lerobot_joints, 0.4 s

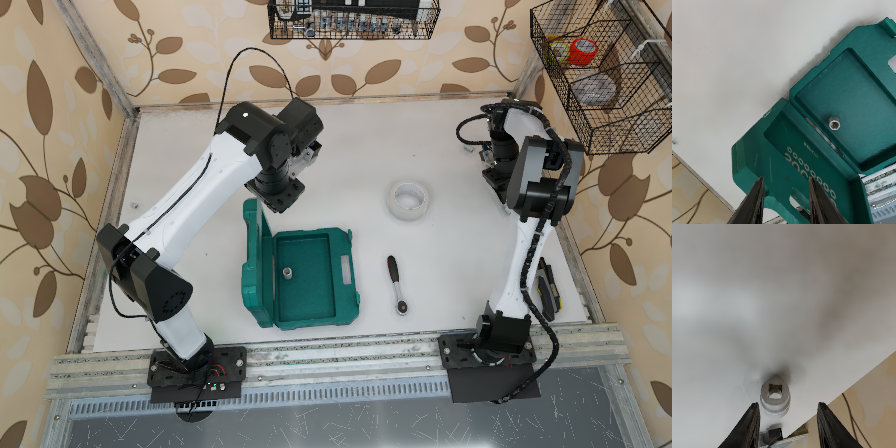R joints -12 133 106 -78 23 -23, 369 -447 39, -30 -33 -90, 29 -93 24, 38. L joints -41 98 107 -92 -12 3, 261 123 247, 23 9 -97, -67 -71 -22, 31. Camera -175 31 917, 49 -3 -87, -6 -100 0
{"right_j1.pos": -11.8, "right_j2.pos": 133.0, "right_j3.pos": 106.4, "right_j4.pos": -77.8, "right_j5.pos": 22.5, "right_j6.pos": -23.5, "right_grip.pos": 40, "left_j1.pos": -41.4, "left_j2.pos": 98.4, "left_j3.pos": 107.0, "left_j4.pos": -92.3, "left_j5.pos": -12.2, "left_j6.pos": 3.4, "left_grip.pos": 33}

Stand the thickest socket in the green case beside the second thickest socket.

{"right_j1.pos": -11.8, "right_j2.pos": 135.2, "right_j3.pos": 105.6, "right_j4.pos": -78.7, "right_j5.pos": 21.8, "right_j6.pos": -22.9, "right_grip.pos": 39, "left_j1.pos": -33.1, "left_j2.pos": 92.2, "left_j3.pos": 105.5, "left_j4.pos": -89.0, "left_j5.pos": -15.4, "left_j6.pos": -0.3, "left_grip.pos": 39}
